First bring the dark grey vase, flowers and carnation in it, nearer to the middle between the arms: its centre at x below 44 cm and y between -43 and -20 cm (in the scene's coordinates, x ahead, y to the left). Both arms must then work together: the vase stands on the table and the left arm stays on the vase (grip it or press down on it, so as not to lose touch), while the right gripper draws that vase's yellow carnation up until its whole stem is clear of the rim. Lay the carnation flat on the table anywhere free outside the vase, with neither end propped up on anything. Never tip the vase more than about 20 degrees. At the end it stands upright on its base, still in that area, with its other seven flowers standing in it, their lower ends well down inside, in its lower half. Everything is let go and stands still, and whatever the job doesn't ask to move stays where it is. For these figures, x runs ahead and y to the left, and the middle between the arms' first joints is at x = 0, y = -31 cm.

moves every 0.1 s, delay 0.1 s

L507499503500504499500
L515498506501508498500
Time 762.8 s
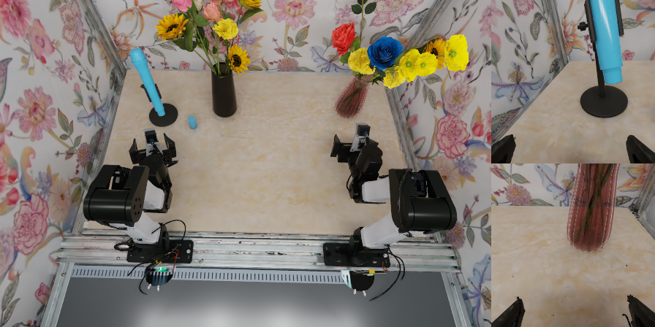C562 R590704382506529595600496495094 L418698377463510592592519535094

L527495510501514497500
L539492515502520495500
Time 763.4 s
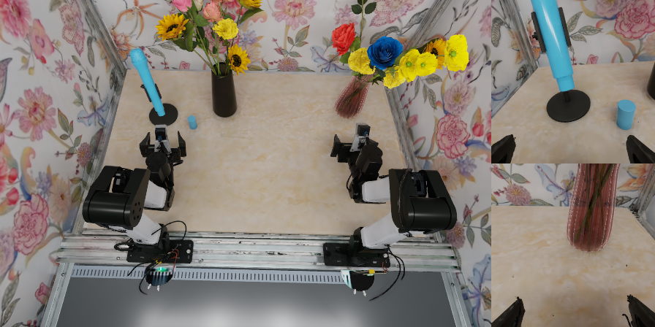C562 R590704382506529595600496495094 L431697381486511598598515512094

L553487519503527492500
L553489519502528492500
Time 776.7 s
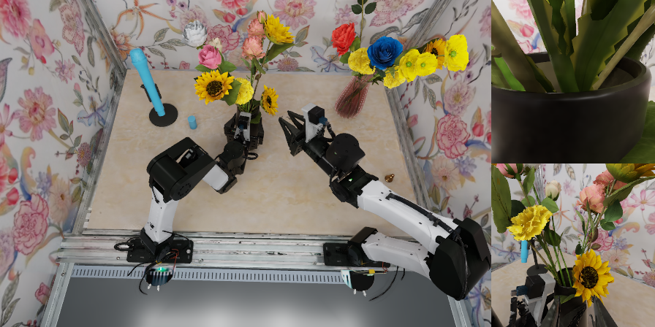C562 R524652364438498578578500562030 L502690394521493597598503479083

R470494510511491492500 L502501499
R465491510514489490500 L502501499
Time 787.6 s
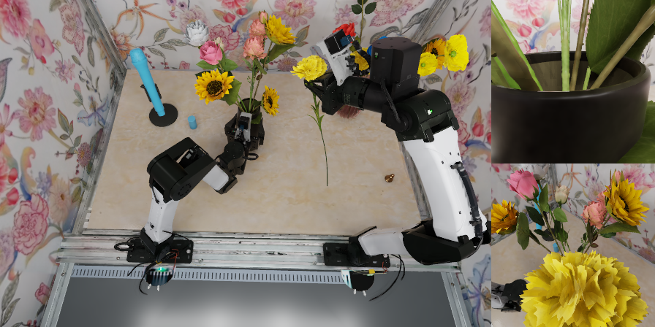C562 R533620362436546562570502571002 L502690393523493597597503478083

R522571494488495483499
R521571494487495483499
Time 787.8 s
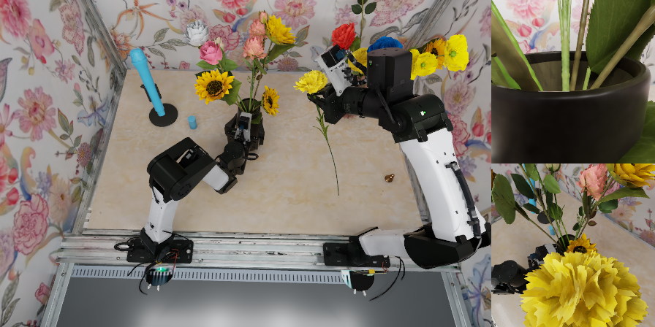C562 R537631362440556557570502571002 L502690393523493597597503478083

R521570495487495482499
R520570496487494482499 L499500501500500500514
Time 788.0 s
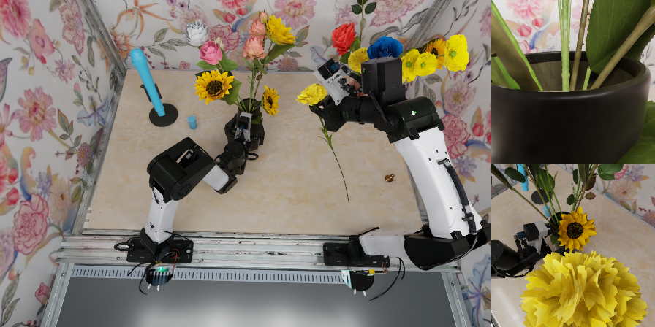C562 R541642362445565552570502571002 L502690393523493597597503478083

R519572498486495481499 L500500501500500500511
R519577502484496480499 L500500500500500500511
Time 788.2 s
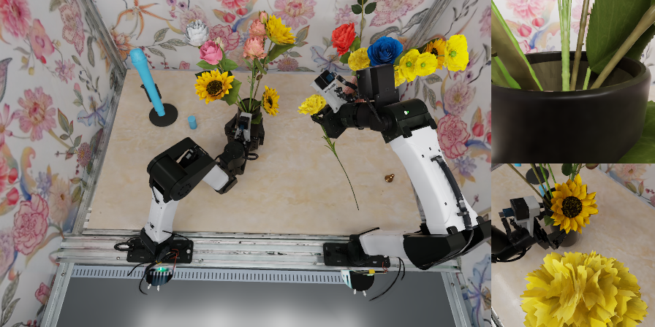C562 R544652362449572547569501572002 L503690393523494597597502477088

R519579504483496478499 L496496502
R519578505483497478499 L496495502502498500500
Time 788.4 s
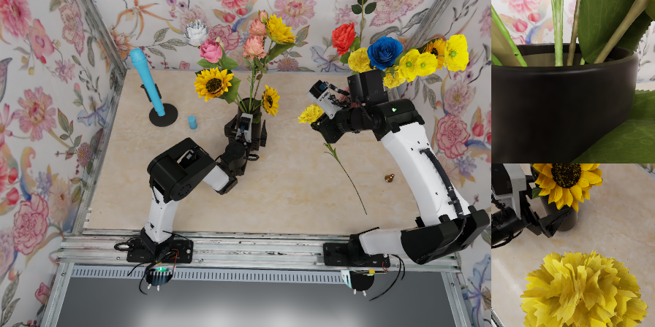C562 R546663363455580540568502573002 L503691393524495597597502476093

R520577504484497478499 L496494502503498501500
R520577504484497478499 L493494493502498501500
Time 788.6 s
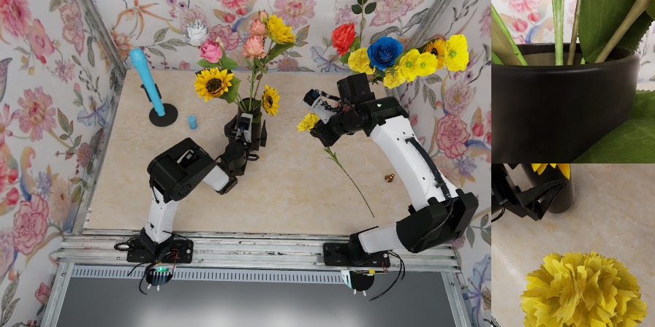C562 R549675364463588532568502573002 L503691393524495597597501476093

R520576505484497478499 L491494483501498502500
R518572506486497479499 L488491469499497502500
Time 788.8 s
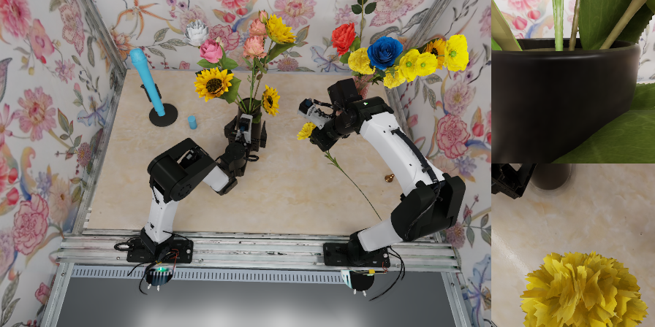C562 R551687365473593523568502574002 L503694391525498597597502475093

R516569504487497481499 L487478462500496500500
R512561500490497485499 L484467459499495498500
